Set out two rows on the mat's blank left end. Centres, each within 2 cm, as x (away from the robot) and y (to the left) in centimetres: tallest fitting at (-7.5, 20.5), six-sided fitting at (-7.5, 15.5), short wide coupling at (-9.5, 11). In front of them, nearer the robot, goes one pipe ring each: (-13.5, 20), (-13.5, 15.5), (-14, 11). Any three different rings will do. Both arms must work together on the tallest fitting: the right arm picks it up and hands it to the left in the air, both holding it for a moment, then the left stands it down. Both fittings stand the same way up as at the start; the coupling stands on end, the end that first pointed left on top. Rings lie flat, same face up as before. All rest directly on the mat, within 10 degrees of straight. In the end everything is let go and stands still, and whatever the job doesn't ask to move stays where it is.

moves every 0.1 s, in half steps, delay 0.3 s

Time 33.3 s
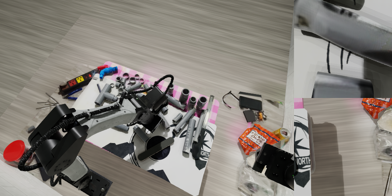C562 R579626271521587544590500457094 L502693322521596518579494439058

L493486480437366509500
L497488492443372507500
L502492499450376507500
L498504501463404507500
L496516501473430507500
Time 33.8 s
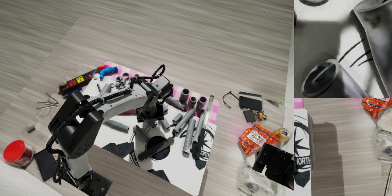C562 R579626271521587544590500457094 L503693324513599497598488512058

L496524498482458506500
L500530497490476503500
L497534492492486503500
L490538483490492507500
L487528482492494509500
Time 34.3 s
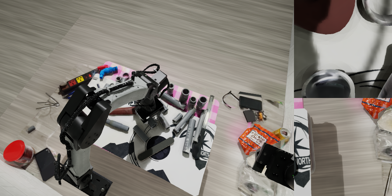C562 R579626271521587544590500457094 L503696326515598487582495558058

L490516487493494508500
L493506490494494505500
L493502490495496504500
L492502489494496505500
L492502489495496506500
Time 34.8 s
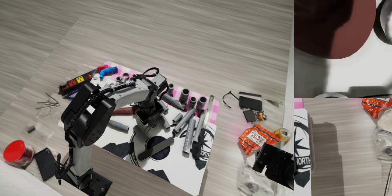C562 R579626271521587544590500457094 L502701325515598485580497560058

L492502489495496506500
L492502489495498506500
L492502489495498504500
L493500490
L495500494
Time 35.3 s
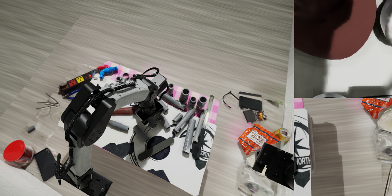C562 R579626271521587544590500457094 L503701325515598485579497561058

L496500495
L498500497
hold
hold
hold
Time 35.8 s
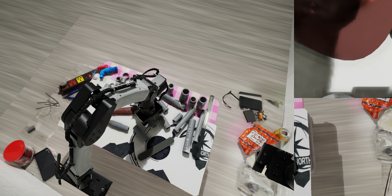C562 R579626271521587544590500457094 L502702325514598484578500562058

hold
hold
L501498502500502500460
L501498502500502500460
L500498500500500500461
L501498502500500500468
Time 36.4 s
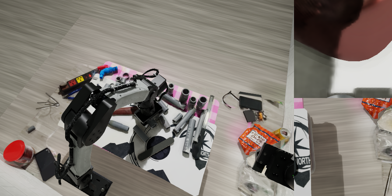C562 R579626271521587544590500457094 L501702324513598483578500562048

L503498500502500499468
L501498502502500499468
L506486505505500496490
L509472508508500494490
L505450504508500494490
L501426502510500493490
L484390509526498501490
L469362518544494509490
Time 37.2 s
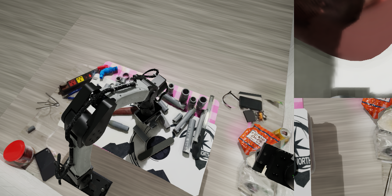C562 R579626271521587544590500457094 L501702324513598483578501562033

L432374518562492526490
L398398513574490542490
L374440511579488556490
L362472518580486565490
L360480529584486567490
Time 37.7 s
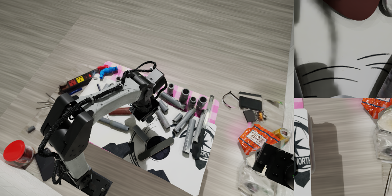C562 R579626271521587544590500457094 L496684324510600501578492563033

L363474537589486563490
L369464542596488558490
L376456545601490555490
L383452544602492554490
L391448544602494554490
